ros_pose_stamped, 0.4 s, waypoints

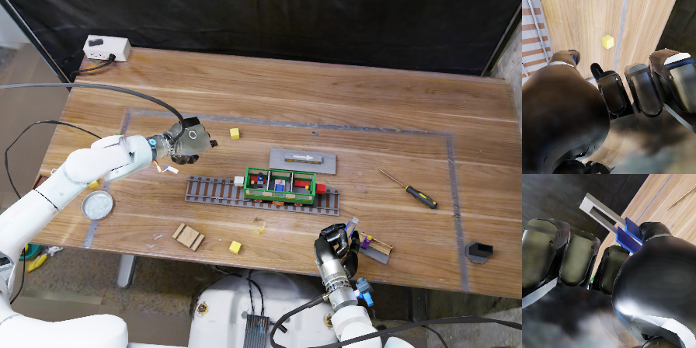R 365 -182 172, 76 -49 -43, -53 -85 2, 19, tips 37 -142 241, 38 -170 241, 32 -137 144, 51 -142 133, 63 -144 118. L 552 209 159, 31 8 -95, 75 -64 19, 19, tips -40 150 233, -40 178 233, -17 148 143, 1 156 132, 19 161 122. Camera 32 1 1135, 43 4 -90, 9 -100 0
right_pose: {position: {x: 0.3653, y: -0.1821, z: 0.1716}, orientation: {x: 0.813, y: -0.227, z: 0.513, w: 0.156}}
right_gripper: {position: 0.0195}
right_thumb: {thumb_x: 0.0367, thumb_y: -0.1423, thumb_z: 0.2414}
right_index: {index_x: 0.0380, index_y: -0.1704, index_z: 0.2411}
right_middle: {middle_x: 0.0316, middle_y: -0.1374, middle_z: 0.1436}
right_ring: {ring_x: 0.0509, ring_y: -0.1416, ring_z: 0.1326}
right_little: {little_x: 0.0626, little_y: -0.1438, little_z: 0.1184}
left_pose: {position: {x: 0.5516, y: 0.2093, z: 0.1595}, orientation: {x: 0.891, y: 0.425, z: 0.158, w: 0.030}}
left_gripper: {position: 0.0193}
left_thumb: {thumb_x: -0.0398, thumb_y: 0.1504, thumb_z: 0.2330}
left_index: {index_x: -0.0398, index_y: 0.1780, index_z: 0.2326}
left_middle: {middle_x: -0.0171, middle_y: 0.1482, middle_z: 0.1431}
left_ring: {ring_x: 0.0007, ring_y: 0.1559, ring_z: 0.1321}
left_little: {little_x: 0.0187, little_y: 0.1607, little_z: 0.1221}

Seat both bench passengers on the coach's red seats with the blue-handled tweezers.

right_pose: {position: {x: 0.3600, y: -0.1877, z: 0.1652}, orientation: {x: 0.815, y: -0.226, z: 0.509, w: 0.161}}
right_gripper: {position: 0.0215}
right_thumb: {thumb_x: 0.0368, thumb_y: -0.1425, thumb_z: 0.2413}
right_index: {index_x: 0.0382, index_y: -0.1696, index_z: 0.2408}
left_pose: {position: {x: 0.5517, y: 0.2093, z: 0.1592}, orientation: {x: 0.891, y: 0.425, z: 0.158, w: 0.030}}
left_gripper: {position: 0.0220}
left_thumb: {thumb_x: -0.0394, thumb_y: 0.1512, thumb_z: 0.2327}
left_index: {index_x: -0.0397, index_y: 0.1778, index_z: 0.2325}
